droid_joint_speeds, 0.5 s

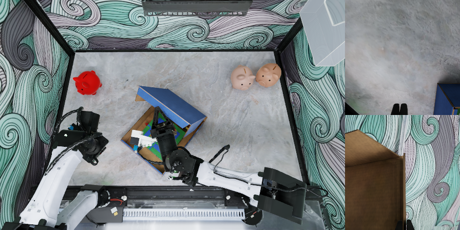R joints 70 96 52 56 54 -111, 274 58 306, 95 27 13, -18 15 97, 3. L joints -5 67 49 -69 -7 -58, 190 307 112, 8 11 -99, 80 -60 0, 0. Camera 39 10 893, 35 0 -94, 0 -100 0

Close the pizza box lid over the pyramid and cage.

[0.00, 0.02, 0.00, 0.02, 0.01, -0.01, 0.82, 0.00, -0.01, 0.00, 0.00, 0.00, 0.00, 1.00]
